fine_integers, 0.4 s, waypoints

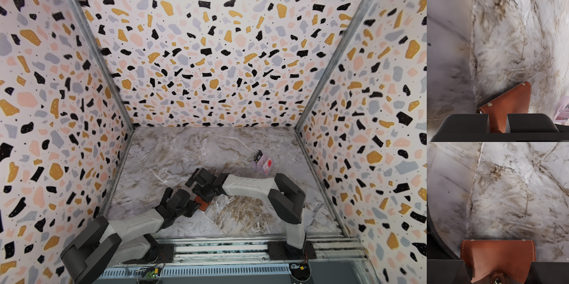R 228 68 32, 25 41 -88, 86 -52 0, 18. L 196 98 31, 58 -36 -73, 62 -39 68, 0. Camera -133 61 883, 66 -4 -75, -3 -100 3
22817,6772,3215,-24671,-13927,-6278,1847,19624,9758,3051,21437,11746,4665,0

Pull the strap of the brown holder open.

22830,6739,5062,-24523,-13969,-6309,0,19087,10187,2073,21697,11948,4527,0
